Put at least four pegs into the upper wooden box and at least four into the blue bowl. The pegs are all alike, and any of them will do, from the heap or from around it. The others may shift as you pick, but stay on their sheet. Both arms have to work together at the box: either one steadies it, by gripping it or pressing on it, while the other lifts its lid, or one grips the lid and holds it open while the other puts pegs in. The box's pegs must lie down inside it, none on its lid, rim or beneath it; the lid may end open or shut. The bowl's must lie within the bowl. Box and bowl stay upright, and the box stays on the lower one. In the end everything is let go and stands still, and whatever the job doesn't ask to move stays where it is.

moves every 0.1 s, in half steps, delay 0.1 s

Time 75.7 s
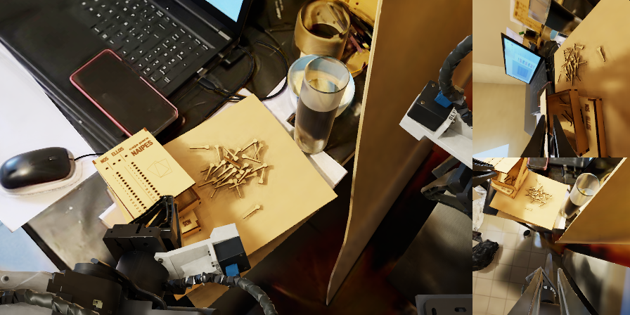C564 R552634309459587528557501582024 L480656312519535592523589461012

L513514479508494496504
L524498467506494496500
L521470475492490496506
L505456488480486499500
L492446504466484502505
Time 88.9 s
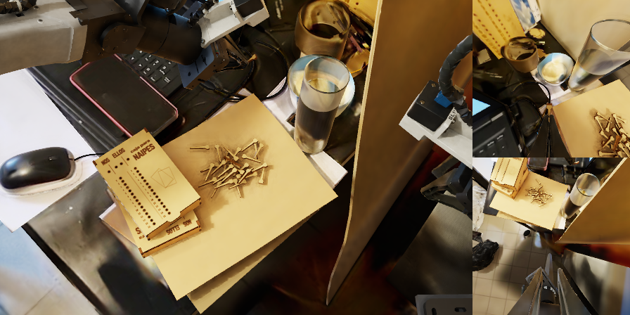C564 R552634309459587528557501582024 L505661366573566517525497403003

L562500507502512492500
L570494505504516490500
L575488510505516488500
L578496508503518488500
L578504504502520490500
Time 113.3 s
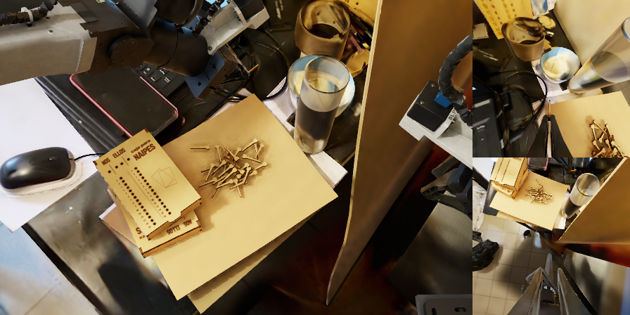C564 R552634309459587528557501582024 L505664365569570519540485409005

L591474524525548479500
L589474514521538481500
L588478504517534483500
L590488490513532487500
L577490484510528490500
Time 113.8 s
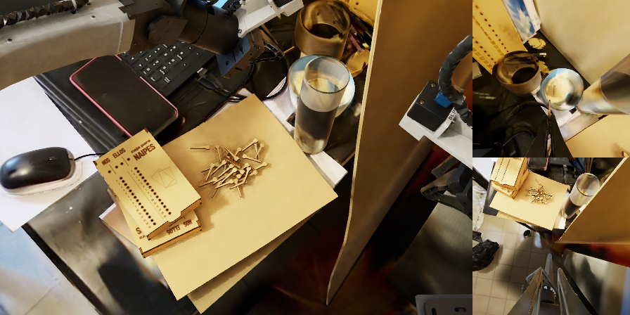C564 R552634309459587528557501582024 L519664373578561513520495402005

L563504481508524492500
L547516482504522494500
L536524490504518492500
L526532491502514494500
L518530489502512494500
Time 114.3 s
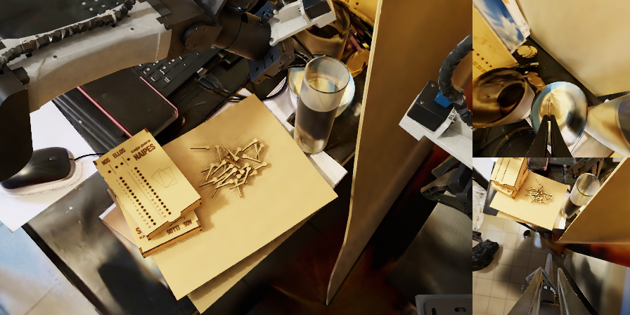C564 R552634309459587528557501582024 L529669372580560508512498401005

L518522491504510492500
L518510491504510490514
L516504491504510490506
L516498491504510490500
L516494489504510492500
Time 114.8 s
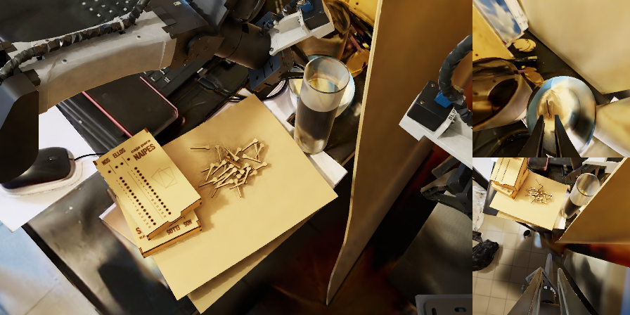C564 R552634309459587528557501582024 L529674372580560508512498401014

L514494489502510492500
L514494489502510492500
L514496489502510494500
L510464494506508492500
L508432496510504490500
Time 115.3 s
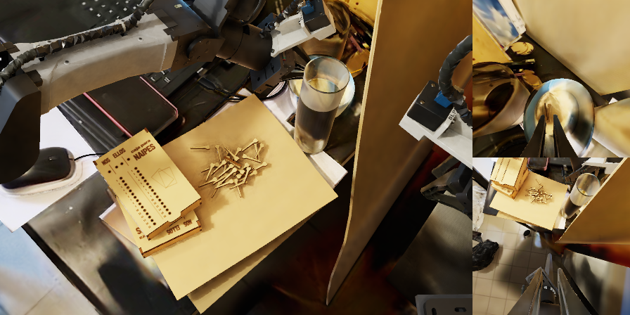C564 R552634309459587528557501582024 L530674371581558506508498400012

L484402501510502492500
L460378502512500493500
L430382499508500502500
L412392498506500508500
L400418505503500514500
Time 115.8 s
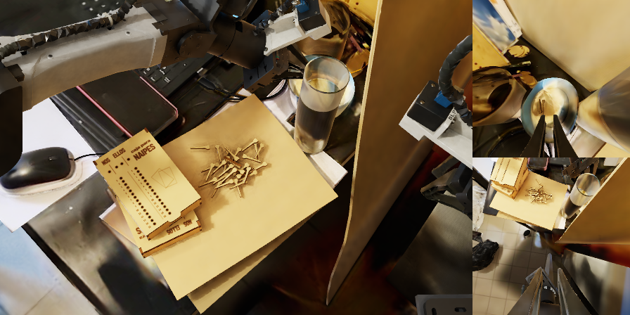C564 R552634309459587528557501582024 L526667368581559504505500400012

L394452495499498522500
L393472479495500528500
L400476467493500528500
L408468456498500534500
L410464452502498542500
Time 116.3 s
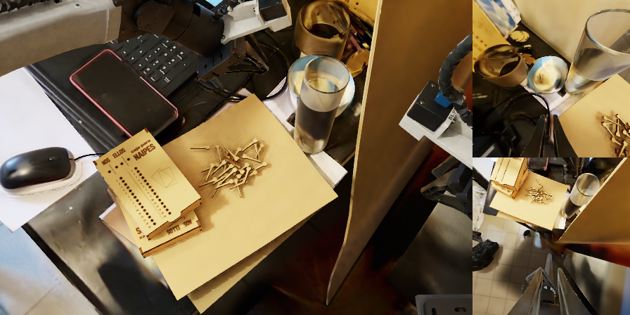C564 R552634309459587528557501582024 L510664366572569501504497400012

L411466442502498548505
L409472432503498554505
L429474443502500542500
L429474439502500542500
L425470439504498544500
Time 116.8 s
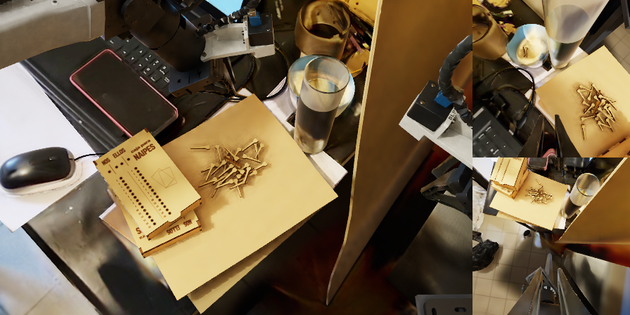C564 R552634309459587528557501582024 L499663355553585498502497400016

L434464455506496536500
L432460451506498538506
L432462449506498538506
L434462455506496536500
L444470461505496530500
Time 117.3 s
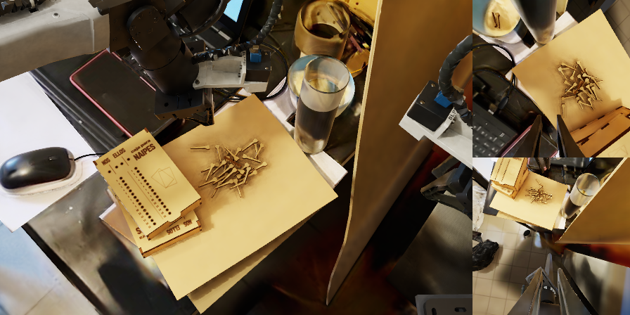C564 R552634309459587528557501582024 L491665347535594497501496400021

L453474470507494526500
L457480478507492522500
L459482482505492520500
L463480488505492516500
L468482494503492512500
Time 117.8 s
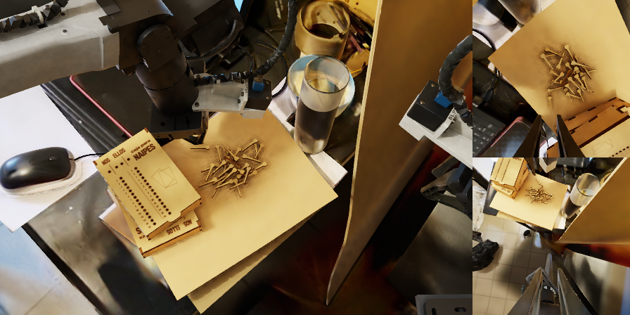C564 R552634309459587528557501582024 L487666340521598497498498400021

L472488497502492510500
L476492497502492508500
L478496499502492508500
L482500501502492508500
L484496501502494506500
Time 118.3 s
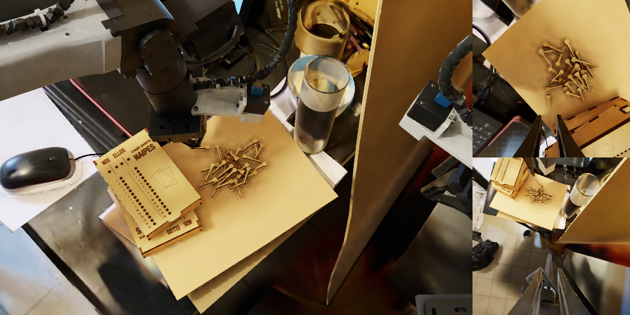C564 R552634309459587528557501582024 L486667339519598498499498400021

L482496501502494506500
L480496499502494508500
L478494499502494508500
L480492499502494508500
L480492499500494508500
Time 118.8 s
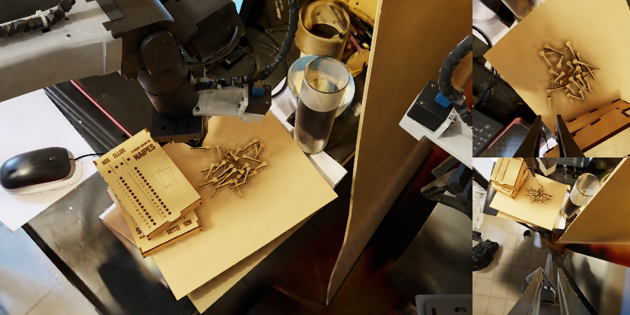C564 R552634309459587528557501582024 L487668340520598499499499400021

L480490497500494508500
L484490497500496506500
L490490498
L496488500
L498488500
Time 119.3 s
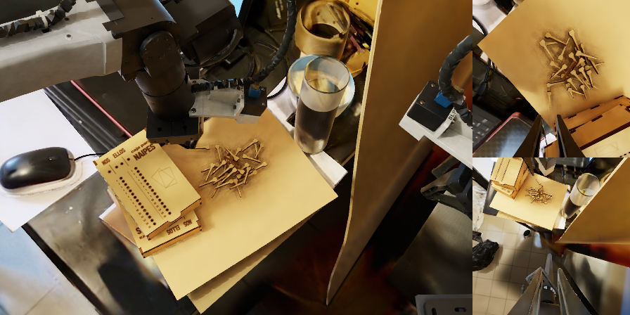C564 R552634309459587528557501582024 L485668340515599499502499400021

L502488500
L502488502
L502490502
L502494502
hold
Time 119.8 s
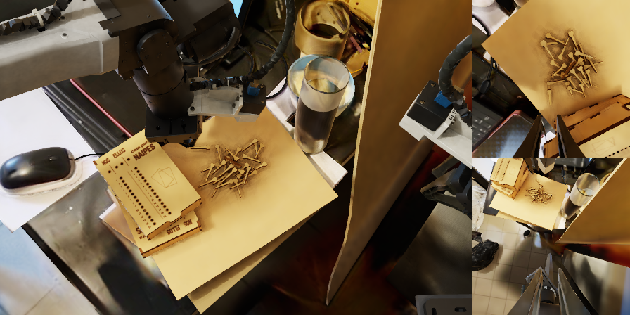C564 R552634309459587528557501582024 L484667340516599500502499400021

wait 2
L508508500
L514516497
L516524497
L518532499
L514538501
L510546502
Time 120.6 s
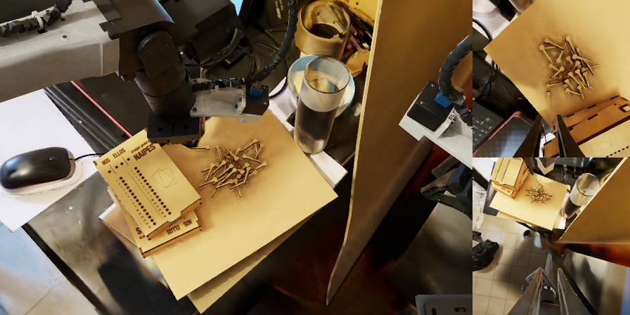C564 R552634309459587528557501582024 L486667339517599500501500400021

L506554500
L504558500
L504558500
L504558500
L506550500
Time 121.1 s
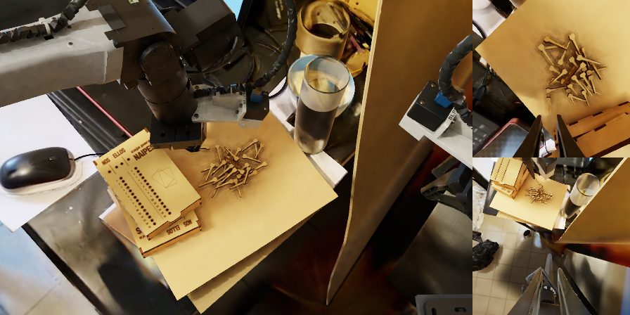C564 R552634309459587528557501582024 L486670339518598501501500400021

L506542500
L504538500496498504495
L502540498496498504495
L502540498496500504494
L502538498496500504495
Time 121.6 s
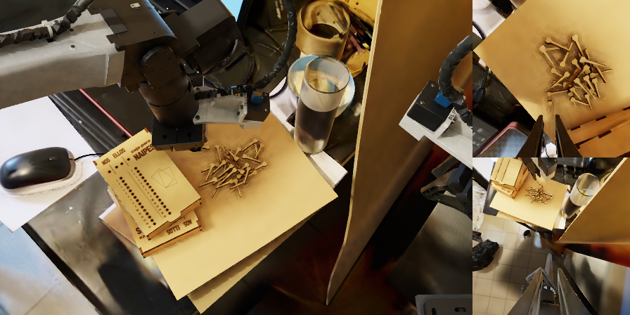C564 R552634309459587528557501582024 L486672340519598501502501400017

L502532498496500504500
L500524496
L500514496
L500514496
L500514496
L500514496498500502495
L500514496498500502495
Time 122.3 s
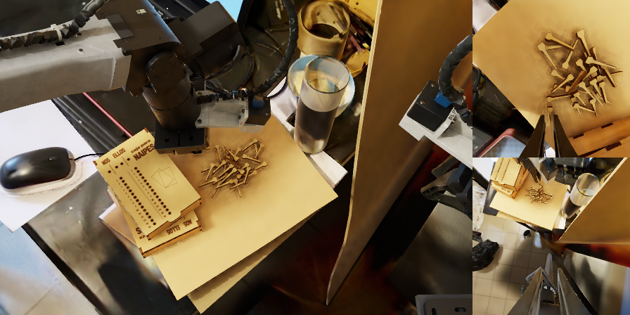C564 R552634309459587528557501582024 L487674340518598501502500400013

L498514496496500502495
L496514496496500504495
L496514494496500504495
L494512494
L494512494
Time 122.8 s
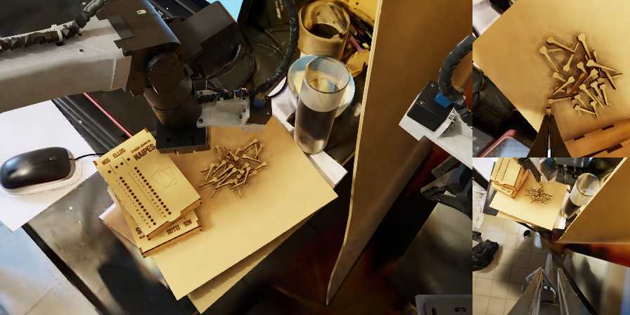C564 R552634309459587528557501582024 L487674340518598501502501400004

L494512494
L496492496500500500507
L498470496502500496500
L500440498508500490500
L502410500511500483500
L502412500511500483500
L504412502511500483500
L502416506509500484500
L502420508509500486500
L502422508509500486500
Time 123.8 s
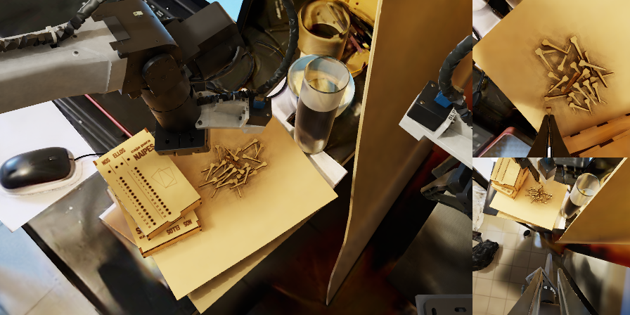C564 R552634309459587528557501582024 L487673339519598502502502400004

L502422508509500486500
L502426508509500486500
L504440508507500488500
L504462506506500492500
L504484504
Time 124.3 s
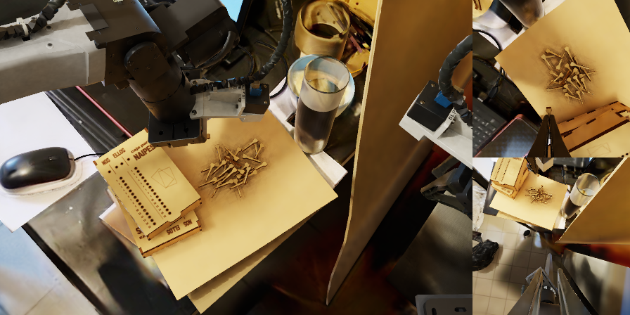C564 R552634309459587528557501582024 L488664339525597505502505400004

hold
hold
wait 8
L511502520500500490500
L522498537499500478500
L535496562498500464500
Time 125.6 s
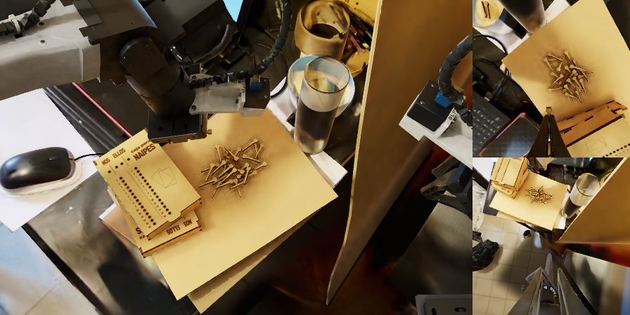C564 R552634309459587528557501582024 L488663339526596506502505400004

L546496576498500456500
L539504554498502466500
L547510552496504464500
L553516554496506460500
L546520542494506468500
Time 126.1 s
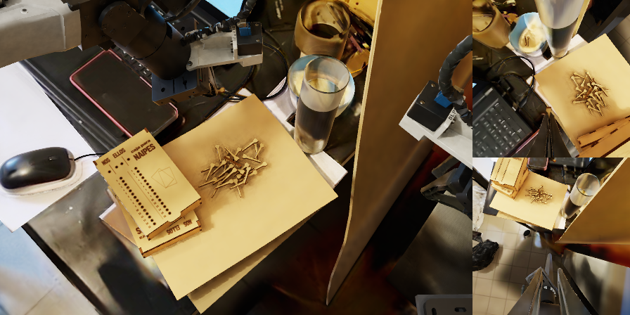C564 R552634309459587528557501582024 L494659353549587508507505400004

L549516552496504462500
L555512555496504456500
L575510557496506452500
L583514556496504452500
L596514543496502462500
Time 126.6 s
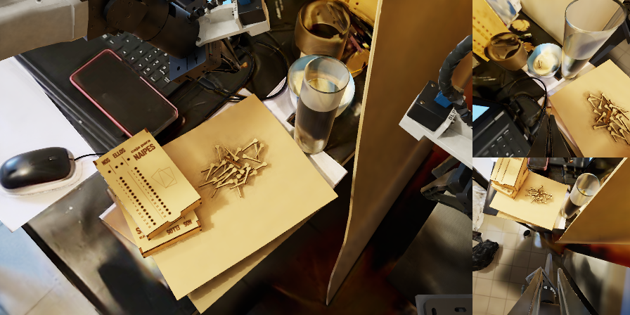C564 R552634309459587528557501582024 L501659363566575506507503400004

L606508531496502468500
L595500522499502476500
L595506510497502480500
L596518497495502484500
L580526496493502488500
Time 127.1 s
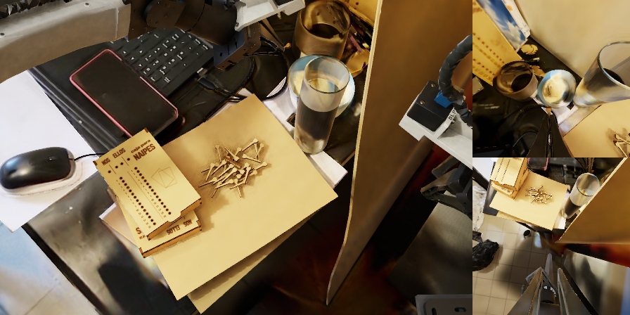C564 R552634309459587528557501582024 L519660372579561507507502400004

L564542495494500492500
L548554496494500494500
L536562498494500496500
L528568501
L520566499
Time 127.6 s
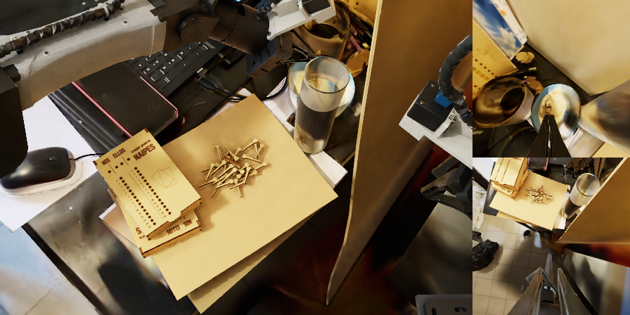C564 R552634309459587528557501582024 L529665371581558505507500400004

L518558497
L516544495498500496514
L512542493498500498508
L510544492
L508544492
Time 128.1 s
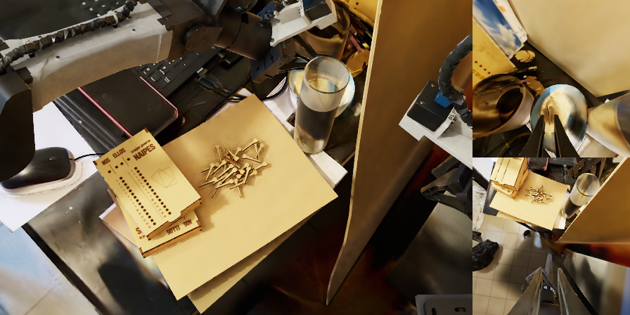C564 R552634309459587528557501582024 L530668372582556506507501400014

L508542492
L506542492
L504540492
L502494494500500498500
L504438500506500490500
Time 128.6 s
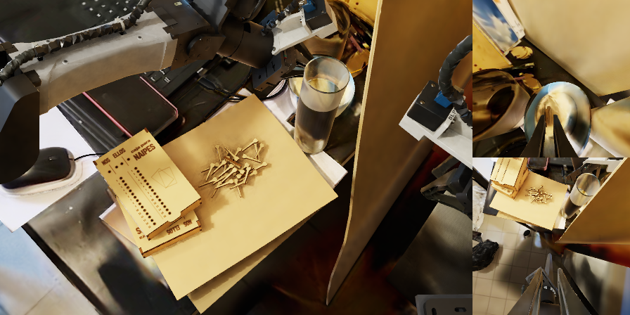C564 R552634309459587528557501582024 L531672371582557505507500400012

L482402503506492490500
L458378504504484490500
L430380503500474496500
L420382510498468498500
L427402519498468498500
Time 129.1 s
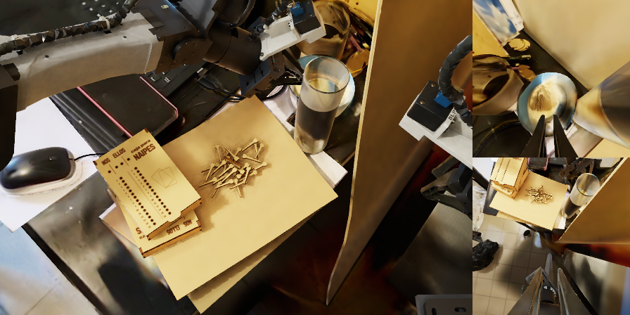C564 R552634309459587528557501582024 L524669367580560506512494401012

L421430518494462504500
L412450508488458509500
L428454501490464508500
L444444501492460506500
L454440502492456504500
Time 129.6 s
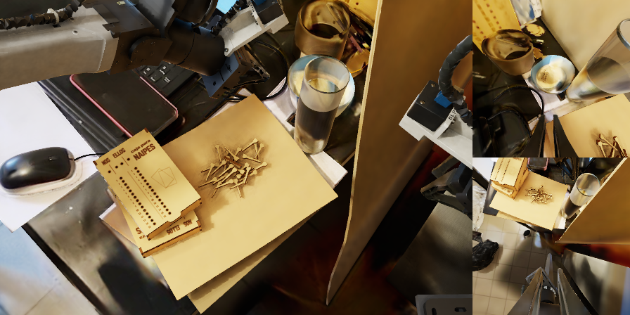C564 R552634309459587528557501582024 L511666365573566514530487406012

L454452492486448507500
L457456488484444509500
L463458482484444509500
L463458482484442509500
L459462480482440511504
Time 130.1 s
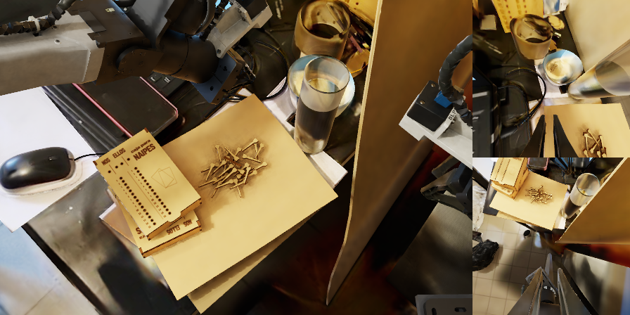C564 R552634309459587528557501582024 L505664362563573527558480421012

L457462480482438511500
L457462478482438511500
L459456478484438511500
L463448480486438509500
L463444482488438509500
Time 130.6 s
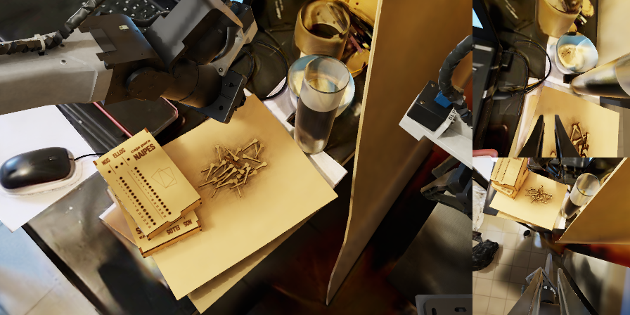C564 R552634309459587528557501582024 L502667355545583533581477446015

L461450480486438509500
L457460478485438513500
L455470476483438515506
L453484472481438517506
L449502470479438521500
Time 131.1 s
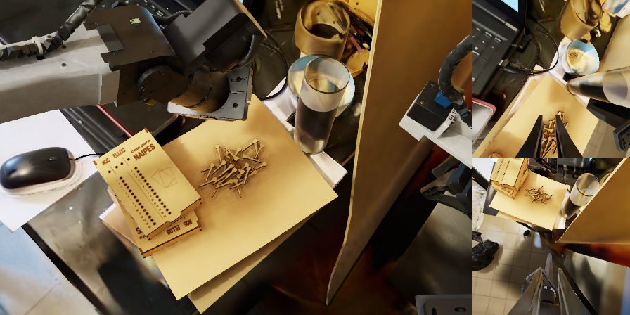C564 R552634309459587528557501582024 L500660349532588536594475478019

L446508469477440523500
L449508472479440523500
L453506474481442523500
L455502484487456521500
L459504490493472518500
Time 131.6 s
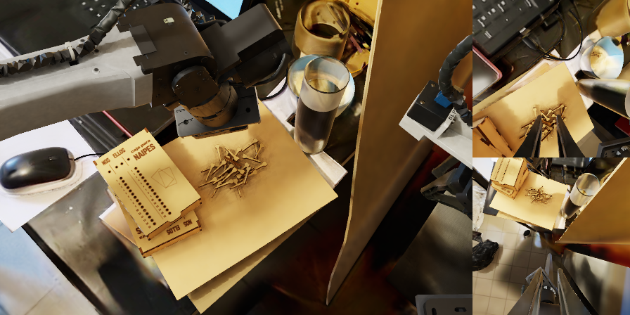C564 R552634309459587528557501582024 L499663344514594530597481513020

L460504494499484516500
L470504497503492512500
L476506499505494512500
L478510499505496512500
L482506503504498510500
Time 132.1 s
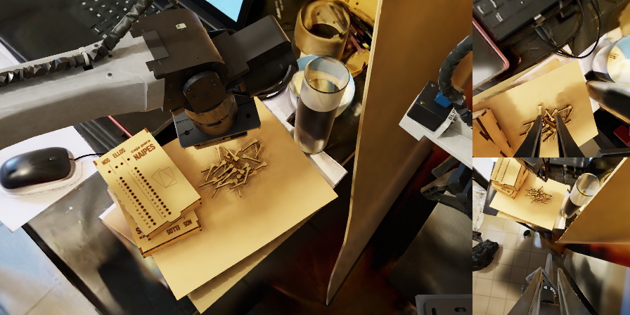C564 R552634309459587528557501582024 L497666342509596527596485522020

L478506505504498510500
L476504505504498510500
L476500505505498512500
L476494505504498510500
L478492507504498510500
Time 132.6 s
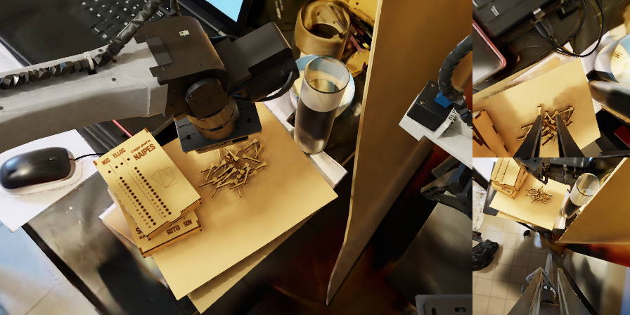C564 R552634309459587528557501582024 L497668341509596527596485522021

L478492507504498510500
L480492505504498510500
L484492505504498506500
L490492504
L496492502
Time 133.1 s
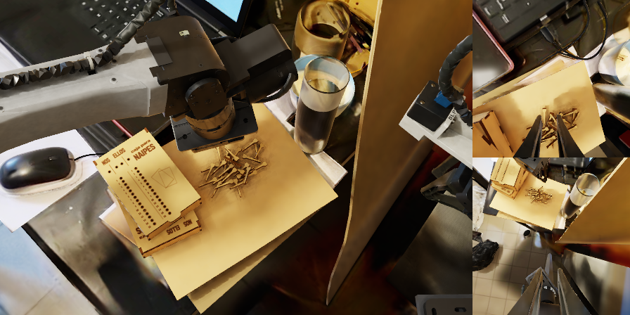C564 R552634309459587528557501582024 L495668342505596529597488522021

L498492500
L500492500
L500492500
L502492500
L502492498
L502494498
L502494500
L500494500
L500494500
L502494500
L500494498
L500496498
hold
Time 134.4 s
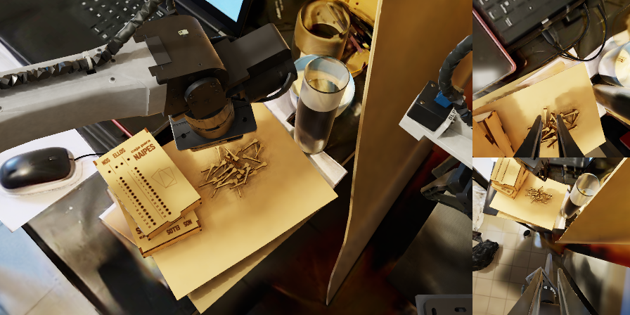C564 R552634309459587528557501582024 L495667342505595530597488523021

hold
L498504498
L500504498
L500502500
hold
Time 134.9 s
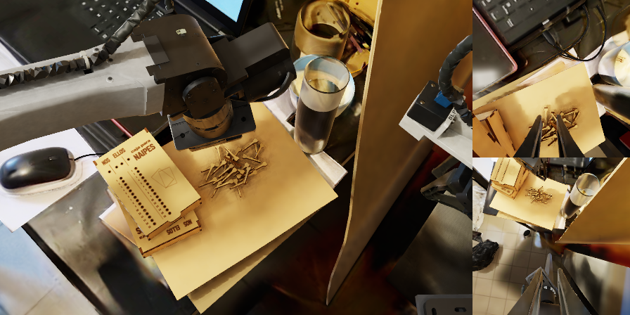C564 R552634309459587528557501582024 L494667342505595530597488523021

hold
L502512492498502504500
L501522486496504506500
L501530484496504508500
L499538484494504510500
L497542486494504510500
L494548490495502512500
L494548492495502512500
L496550494495502512500
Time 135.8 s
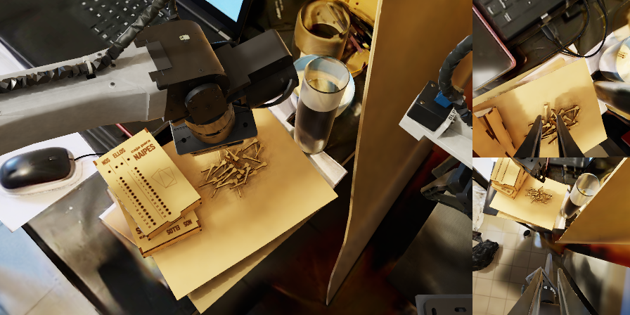C564 R552634309459587528557501582024 L495667340505595529597489521021

L496556494493502512500
L496554494493502512500
L494554492493502512500
L494554492495502512500
L494550494495502512500
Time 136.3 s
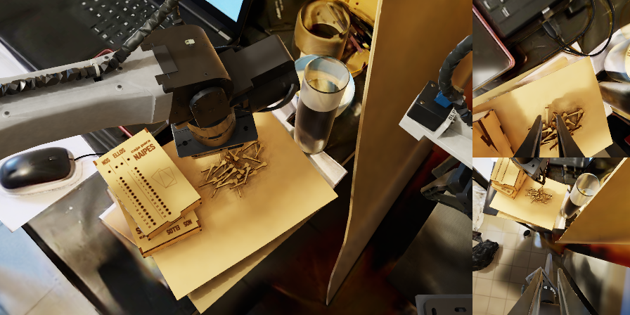C564 R552634309459587528557501582024 L494669340503596529597491522021

L496548494495502512500
L498546494494502510500
L498540494494502510500
L498536494496502508500
L498536496496502508500
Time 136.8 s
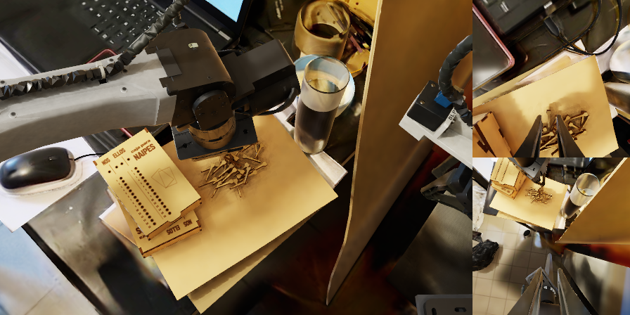C564 R552634309459587528557501582024 L494672340501596528597493522021

L498530496496502506500
L500520496
L500518496
L500518496
L498516496
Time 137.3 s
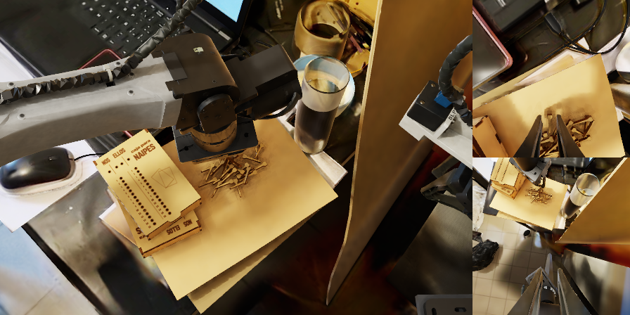C564 R552634309459587528557501582024 L494673340500596528597494522021

L498516494
L498516494
L498514494
L496510494
L496510494
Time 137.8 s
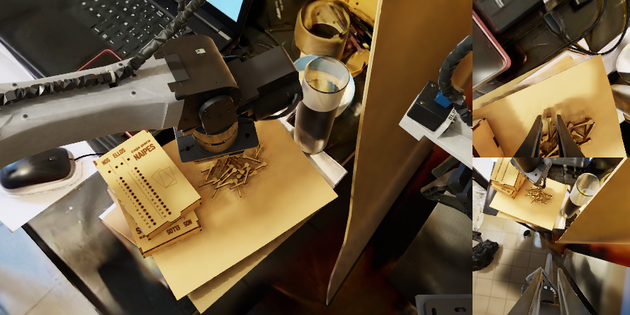C564 R552634309459587528557501582024 L494674341499596528598495521021

L496510494
L496510494
L496510494
L496510494
L496510494
L496510494
L496510494
L496510494
L496512494496500504495
L496514494496500504495
L496514494496500502494
L500514494496500502494
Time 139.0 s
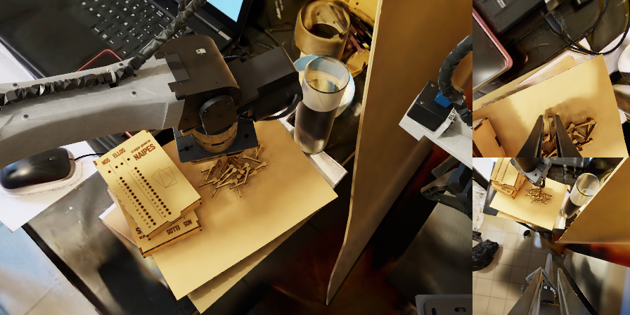C564 R552634309459587528557501582024 L494674340498596528598496521016

L500514494496500502494
L502514494496500500495
L504512496496500500495
L504512496496500498495
L508512496496500498495
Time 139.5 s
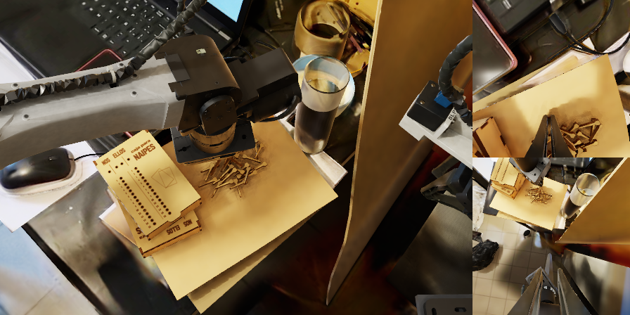C564 R552634309459587528557501582024 L492674340496596528598498521006

L508512496496500498495
L508512496496500498495
L508512496496500496495
L510492498500500492507
L512470497501500488500
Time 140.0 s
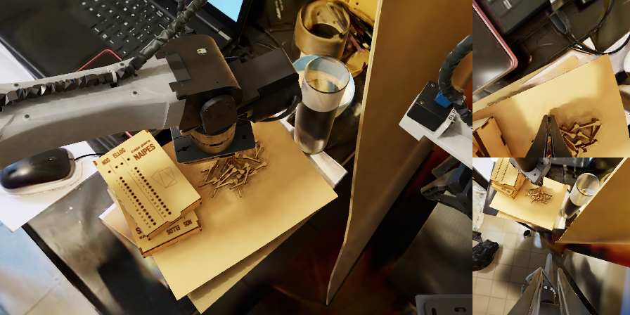C564 R552634309459587528557501582024 L492674340496596528598498521005

L514440499503500480500
L516410499507500474500
L516410499507500474500
L514414503509500478500
L512416509511498479500
